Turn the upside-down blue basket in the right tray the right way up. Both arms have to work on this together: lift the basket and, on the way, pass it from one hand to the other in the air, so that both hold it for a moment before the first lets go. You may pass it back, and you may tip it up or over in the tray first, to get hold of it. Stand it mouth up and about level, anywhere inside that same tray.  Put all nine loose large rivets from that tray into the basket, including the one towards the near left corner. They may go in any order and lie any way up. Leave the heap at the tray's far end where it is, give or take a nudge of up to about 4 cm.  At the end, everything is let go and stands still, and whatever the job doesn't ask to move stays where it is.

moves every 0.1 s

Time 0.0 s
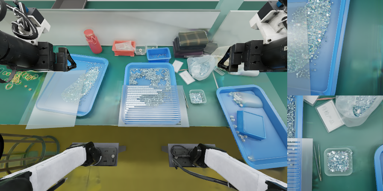C565 R571563305501587550600499500092 L434567306500589545600500500092

R509502493501508500464
R517503486501517500464
R524502481502524500483
R529499479504528499500
R531499479504529499500
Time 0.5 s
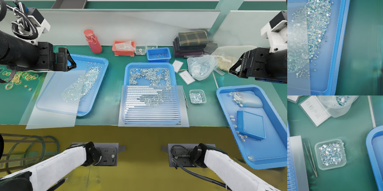C565 R577565299511587548598499479056 L434567306500589545600500500092

R532501479504530500500
R532501479503530500500
R531502479503530500500
R531501479503530499500
R531501478504530499500
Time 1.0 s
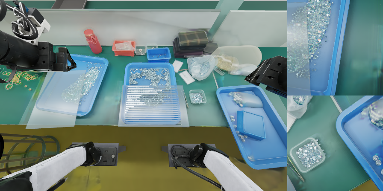C565 R588567290527587542584500446056 L434567306500589545600500500092

R531501478504530498500
R531501477503530499500
R531501477503530499500
R531501477503530498500
R530502476503529498500
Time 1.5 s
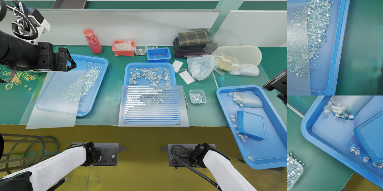C565 R599569282540586531559501419056 L434567306500589545600500500092

R530501476503530498500
R528500477503528498500
R525500480503525498500
R522501483502521498500
R516501489501515498500
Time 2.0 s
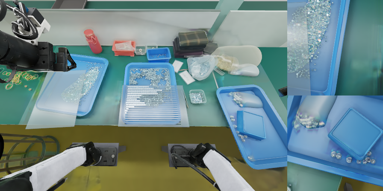C565 R607570274549585519532503405056 L434567306500589545600500500092

R514501491501513498500
R514500491501512498500
R514500490501512498500
R513500491501511498500
R512500492501510498500
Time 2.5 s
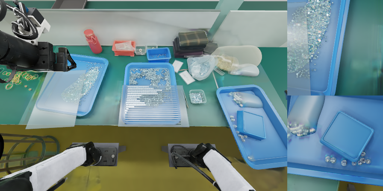C565 R610571272551585515520505402056 L434567306500589545600500500092

R512500491500510499500
R512500492500509499500
R510499494500507498500
R507498496500505498500
R506497496500504498500
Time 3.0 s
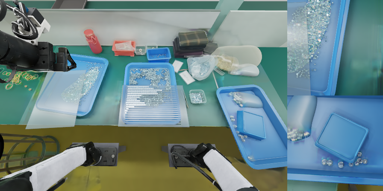C565 R612571270551585511514505401056 L434567306500589545600500500092

R505497497500503498500
R505497497500503498500
R505497497500503498500
R505497498500502498500
R504497499
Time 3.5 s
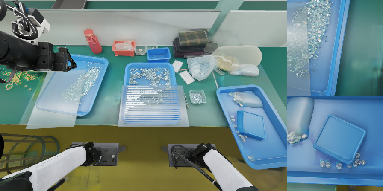C565 R613571270552585510512504401056 L434567306500589545600500500092

R502498500
R501498500
hold
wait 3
R499513502501500499500
R499528503
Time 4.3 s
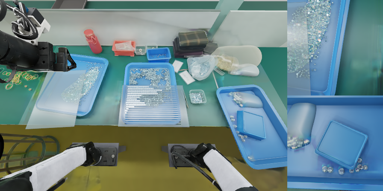C565 R615572270555583511511506401056 L434567306500589545600500500092

R495539500499501500500
R493544501
R493545501500501500500
R493542501
R492543501499500500500
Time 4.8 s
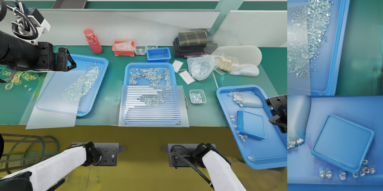C565 R615587271556582511509507401056 L434567306500589545600500500092

R493544503
R492544501499500500500
R492545500
R492543501
R492541501499500500500
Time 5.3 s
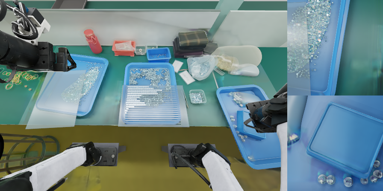C565 R615605273559580512509508401056 L434567306500589545600500500092

R492530499
R492526498
R494523500
R494523500
R493522499498499501500
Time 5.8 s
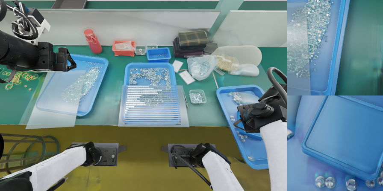C565 R614613273560579512508509401056 L434567306500589545600500500092

R493521499
R493519499
R493518499
R493517499
R493518499498499501500
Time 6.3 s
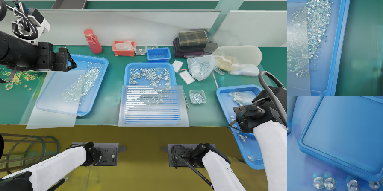C565 R614617274560579512508509401056 L434567306500589545600500500092

R494516499
R493513498
R494510498
R494509498
R494509498
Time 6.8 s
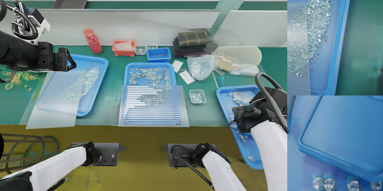C565 R614619274560579512508509401056 L434567306500589545600500500092

R493509498
R495506498
R497503499
R498502499
R499501499
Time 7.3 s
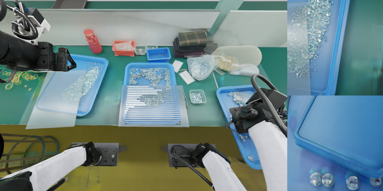C565 R613621274560580511509507401056 L434567306500589545600500500092

hold
hold
hold
R501507500 L514504499501503499460
R502515501 L529509498502506499460
R502521501 L540512497503508498460
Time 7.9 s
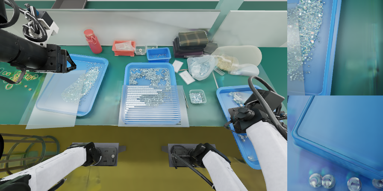C565 R613623274560579512509508401056 L440570307504589545600499494047

R501517500 L530507495503505498460
R502515499 L529506494504503498460
R504514501 L533509495504504498479
R504517501 L539511494504506498500
R502514500 L527508495503503499500
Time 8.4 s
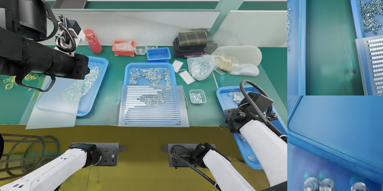C565 R614630275560579512509508401056 L455574306512587547598497482000

R503509499 L527508495503503499500
R504508498 L531509496503504498500
R505509498 L537511495503505498500
R503508498 L526508495503503498500
R504507498498498502500 L526509495503502498500
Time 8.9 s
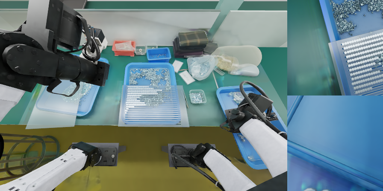C565 R616631275561578511508507401056 L469578305518586548596495473000

R506507498496498502500 L530509496504503498500
R508507498495498502500 L537511495504505498500
R506505499496498502500 L526509496502503499500
R509503499497499502500 L525509496502503499500
R512502499497499502500 L530511498503504499500
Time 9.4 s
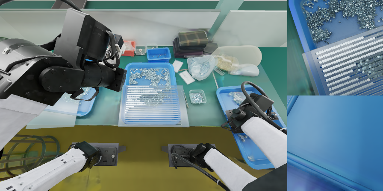C565 R618632274561579507508503400056 L483581304526582551593494463000

R514503498496499501500 L537516497503506499500
R511503499496498501500 L527515498501503500500
R512503497497498502500 L526516498501503500500
R514503496497498502500 L531515498502504500500
R516504496498498502500 L538518497502506500500
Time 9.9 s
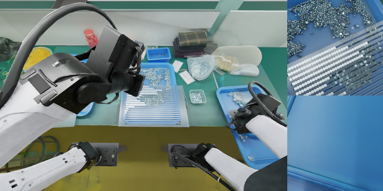C565 R624632273562578505507501400056 L498585303533579551588493454000

R512504498498497503500 L527516497501504500500
R512504498498497503500 L526516497501504500500
R514504497499497503500 L530515498502505500500
R517504497499497503500 L538518497502507500500
R512504498499497503500 L527518497501505501500
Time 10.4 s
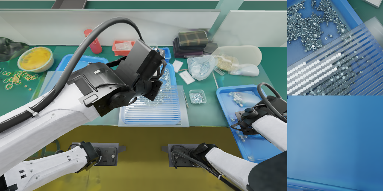C565 R629632272562578504507500400056 L512590302540577550583492445000

R512504499499496503500 L527517496501505501500
R513504498499497503500 L531515497502505500500
R516504498499497503500 L538518496502507500500
R513504498499497502500 L528515497502505500500
R511504499499497502500 L529512498502505500500
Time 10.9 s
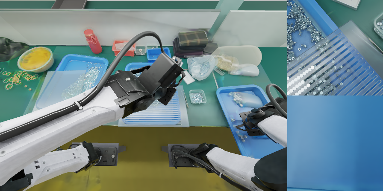C565 R634632271562578505507500400056 L525596301545576547578492438000

R510504499499497502500 L533511498503506499500
R511504498499497502500 L541514497504508499500
R509504498499497503500 L532507498504507499500
R506504499499498503500 L533503499504507499500
R504504500499498502500 L539500501505508497500
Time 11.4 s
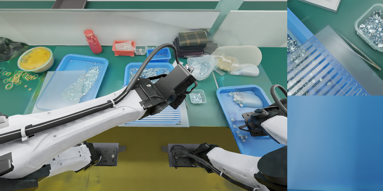C565 R636632270562579505508500400056 L538603300550574545572493431000

R503504500499498502500 L547502500506510496500
R503504500499498502500 L536502498505508498500
R503504500499498502500 L536503497504509498500
R502504500 L542500498505509497500
R500504500 L548503497505511496500
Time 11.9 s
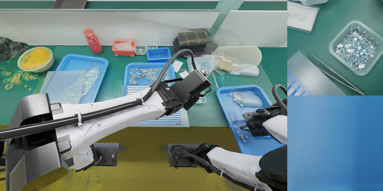C565 R637632270561579505509499400056 L553607300556571543565495424000

R499504500 L537503496504509497500
R499504499 L537504495504510498500
R499504499 L542502496504510497500
R498504499 L550503496505512496500
R498504499 L538504495503510497500
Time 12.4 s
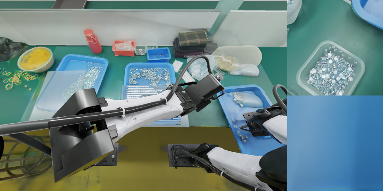C565 R638632270561579505510499400056 L567612300561568540557496418000

R498504499 L538505494503510497500
R498504499 L542503495504510497500
R498504499 L548503494505511496500
R498504499 L539504493504510497500
R498504499 L534504493503509497500
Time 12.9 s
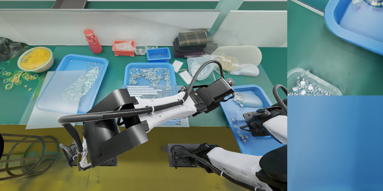C565 R638632270561579505510499400056 L580616299566566535549498413000

R498504499 L531501495503508497500
R498504499 L530499495503508497500
R498504499 L527500494503507497500
R498504499 L523500494503507497500
R498504499 L520499494503506498500
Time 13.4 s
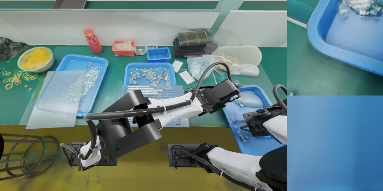C565 R638632270561579505510499400056 L587618299569564533544499410000

R498504499 L519499495502506498500
R498504499 L518498495502505498500
R498504499 L517499495502505498500
R498504499 L517501494502505499500
R498504499 L514500494502504499500
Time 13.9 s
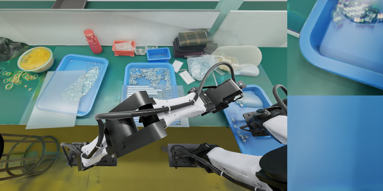C565 R638632270561579506510499400056 L592619299571563532541500409000

R498504499 L511500494501504499500
R498504499 L509499494501503499500
R498504499 L508498495501503499500
R498504499 L508498496501503499500
R498504499 L508498496501503499500
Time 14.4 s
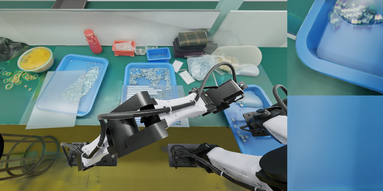C565 R638632270561579506510499400056 L593619298572562531540500408000

R498504499 L506499496
R498504499 L504500496
R498504499 L502500498
R498504499
R498504499
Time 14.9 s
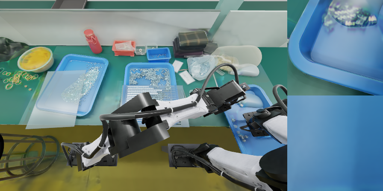C565 R638632270561579506510499400056 L594619297573562530538500407000

R498504499
R498504499
R498504499
R498498499 L507504503
R498492499 L513509506
R494491496500500501536 L517514507
R491490494501500500536 L517517507
R491492484502498499516 L517515507
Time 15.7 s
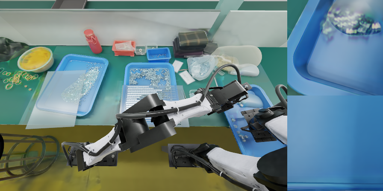C565 R636632269558581504510498400091 L600622299573562530538500407000

R492493474502496498500 L517512507
R495493479502496497500 L511506504
R502494490503487495500 L506506502
R507497496504480494500 L503506501
R508499496504475493500 L503507501
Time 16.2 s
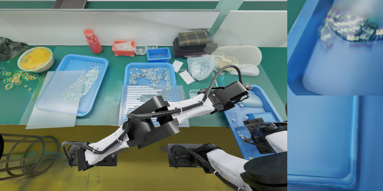C565 R637633258560580510517499401091 L605626301573562530538500407000

R507500501504472493500 L502510501
R506500508505470493500 L501510501
R505501512506469493500 L501508500
R504500515507469493500 L501505501
R503498517508470493500 L501504500
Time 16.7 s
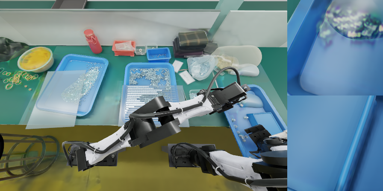C565 R641635256558575532546502411091 L606628301573562530538500407000

R502494517507476493500 L500505500
R503493517508478494500 L500506500
R503494516508479495500 L499508500
R504495515508480495500 L499508500
R500496513507486497500 L498510500
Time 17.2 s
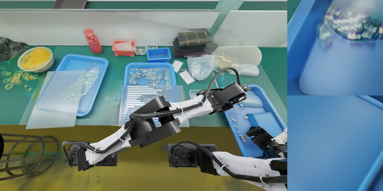C565 R644635259553568550566504425091 L606629302573561530537500407000

R497496511505491498500 L498512499
R496497509504495499500 L498512499
R496497508504496500500 L497512499
R497497506503497500500 L496511499
R497497506503498501500 L496512499
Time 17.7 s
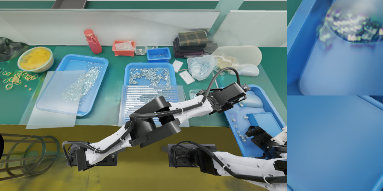C565 R643635261551566555570505429091 L606629302574560530537500407000

R498497505 L496512499
R499497503 L496512499
R499497502 L496511499
R500498502 L496512499
R500498501 L496511499
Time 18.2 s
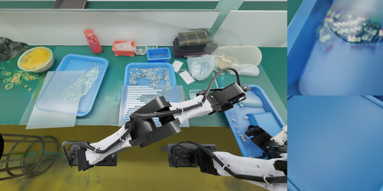C565 R643635261550566556571506429091 L607629302574560530537500407000

R501498500 L496511499
R501498500 L496511499
R501498500 L496511499
R501498500 L496510499
R501498499 L496510498
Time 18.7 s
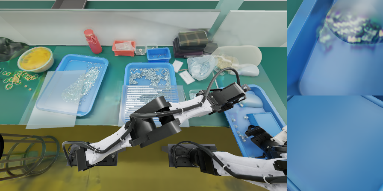C565 R642635261550566556570507429091 L607629302574560530537500407000

L496510498
L496510499
L496510498499500503500
L496510498499500503500
L496510498499500503500
L496509498
L496509498
L496509498
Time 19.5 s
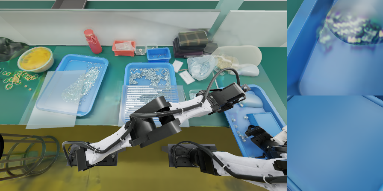C565 R642635261550566556570507429091 L607629302575559530537500407000

L497509498
L497509498
L497508498
L497508498
L497508498
L497508499
L497508498
R505500501 L497508498
R509501501 L497508498
R510501500 L497508498
R509504500 L497508499
R504510500 L497508498
R502512500 L497508498
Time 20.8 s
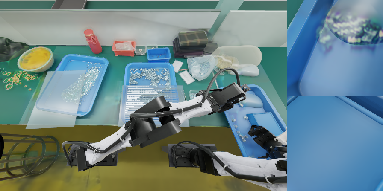C565 R645634261551565556570506429091 L607629302575559530537500407000

R500512499 L497508499
R498514500 L497508499
R497515500 L497508499
R496515500 L497508499
R497515499500501503500 L497508498
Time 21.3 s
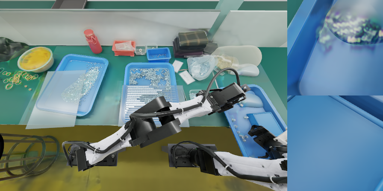C565 R647635262552564557571505429091 L607629302575559530537500407000

R496514499499501503500 L497508498
R496514499499501504500 L497508499
R495514498499501504500 L497508499
R495513498499501504500 L497508499
R495513498499501504500 L497508499
R495513498499501504500 L497508499
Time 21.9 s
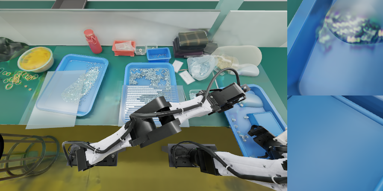C565 R647635262552563557571505430091 L607629302575559530537500407000

R495512498499501504500 L497508499
R495512498499501504500 L497508499
R495511499499501504500 L497508499
R494511499499501504500 L497508499
R494511498499501504500 L497508499
R494511498499501504500 L497508499
R494511499499501504500 L497508499
R494511498499501504500 L497508499
R494511498499501504500 L497508499
R494511498499501504500 L497508499
R496510499499501504500 L497508499
R498509499499501504500 L497508499
R497507498502506506500 L497508499
R496506497504511507500 L497508499
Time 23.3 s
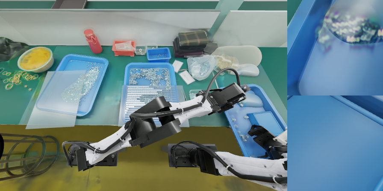C565 R647635262553563558571505429091 L607629302575559530537500407000

R495505496507514510500 L497508499
R494504496510517512500 L497508499
R494502496512517514500 L497508499
R494502496513517516500 L497508499
R495501496513516516500 L497508499
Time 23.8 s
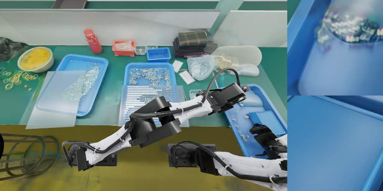C565 R647633262555560558561519423091 L607629302575559530537500407000

R494501497514515516500 L497508499
R494503498511512514500 L497508499
R494505498507509511500 L497508499
R495506497504506508500 L497508499
R495507497503505507500 L497508499
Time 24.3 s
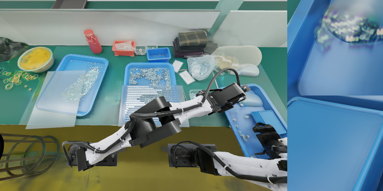C565 R647632263555559559553530421091 L607629302575559530537500407000

R495507497502504507500 L497508499
R495507496502504507500 L497508499
R495507496502504506500 L497508499
R495506497502504506500 L497508499
R495507497502504506500 L497508499
R495507496502504506500 L497508499
R494508496502504506500 L497508499
R495507496501504506500 L497508499
R494508497501504506500 L497508499
R495506497505506509500 L497508499
R495504498510508512500 L497508499
